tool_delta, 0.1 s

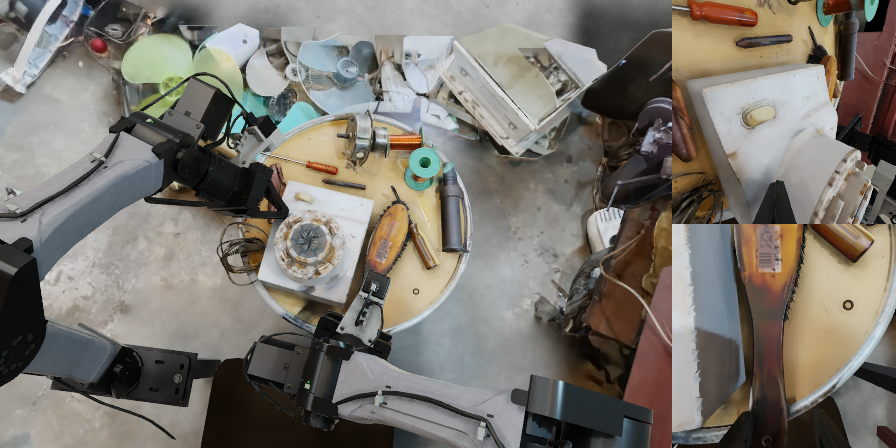R 34 777 51, 20 88 42, 92 -2 -39, 45. L -83 729 219, 68 71 -19, 68 -71 -19, 0. Camera 822, 0 97 26, 100 0 0

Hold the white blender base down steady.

R496490516502500500501 L498493508501500498500
